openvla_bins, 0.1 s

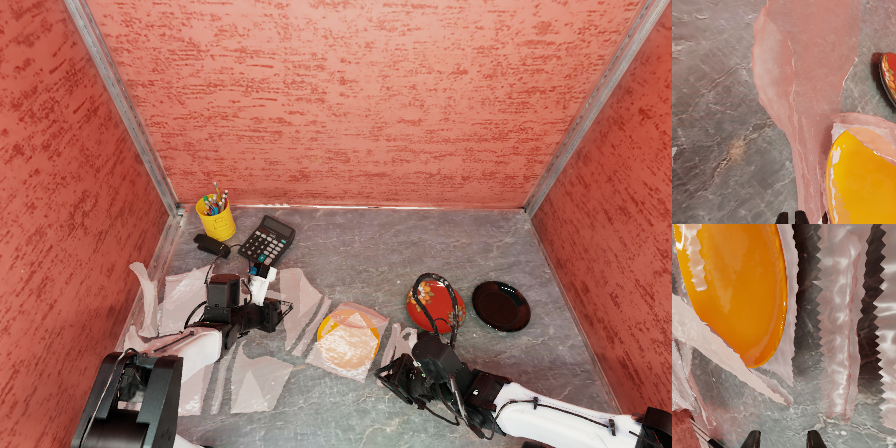R 103 334 785, -64 21 74, 61 73 32, 23. L -116 200 866, 69 -3 73, 73 -1 -69, 4. Camera 870, 2 -65 -76

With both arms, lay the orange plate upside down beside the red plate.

131 123 131 128 127 127 65 128 128 128 128 128 128 0
